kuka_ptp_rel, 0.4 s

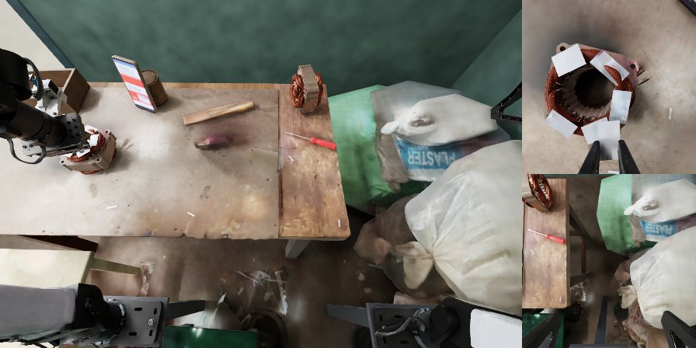R joints -12 77 98 -84 -5 -10, 276 -353 303, 47 0 -88, -1 -100 -1, 94. L joints 18 93 69 -47 -2 0, 342 429 106, 30 13 -94, 33 -95 -3, 18. Camera 53 6 543, 46 2 -89, 2 -100 -1

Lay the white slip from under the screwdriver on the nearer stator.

R: GRIP(94.6)
L: PTP_REL {A1 6.04, A2 5.13, A3 5.62, A4 -0.35, A5 1.58, A6 3.36}
L: GRIP(16.6)
